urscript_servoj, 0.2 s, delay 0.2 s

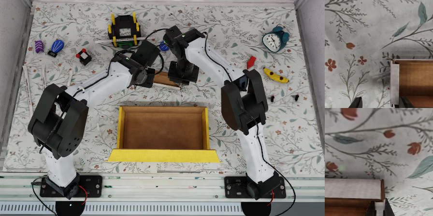R joints 31 137 114 -73 -5 42, 371 -64 19, -10 3 -99, -20 -98 0, 8. L joints -34 116 80 -36 -10 -20, 386 83 41, 37 -3 -93, -19 -98 -5, 40. Camera -6 11 867, 31 -1 -95, 1 -100 1
servoj([0.5396, 2.3840, 1.9966, -1.2667, -0.0906, 0.7377]) # right
rq_move(232) # right
servoj([-0.5892, 2.0186, 1.3980, -0.6305, -0.1776, -0.3556]) # left
rq_move(143) # left

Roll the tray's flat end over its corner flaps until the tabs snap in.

servoj([0.5313, 2.3721, 1.9901, -1.2395, -0.0566, 0.7385]) # right
rq_move(252) # right
servoj([-0.5751, 1.9759, 1.4252, -0.6578, -0.1827, -0.3419]) # left
